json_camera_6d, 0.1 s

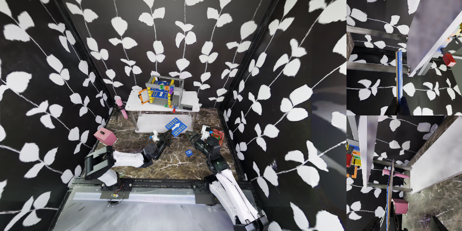R 98 121 731, -59 -48 65, 34 58 74, 57. L -18 104 757, 51 -74 44, -24 -61 -76, 3. Camera 908, 2 -64 -77
{"right": {"position": [0.098, 0.121, 0.731], "rotation": [0.730, -0.658, 0.181, 0.341, 0.581, 0.739], "gripper": 0.057}, "left": {"position": [-0.018, 0.104, 0.757], "rotation": [-0.830, -0.281, 0.482, -0.236, -0.606, -0.760], "gripper": 0.003}}

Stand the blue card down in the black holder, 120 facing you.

{"right": {"position": [0.098, 0.154, 0.753], "rotation": [0.568, -0.785, 0.246, 0.506, 0.569, 0.649], "gripper": 0.074}, "left": {"position": [-0.050, 0.102, 0.733], "rotation": [-0.920, -0.211, 0.331, -0.134, -0.624, -0.770], "gripper": 0.000}}
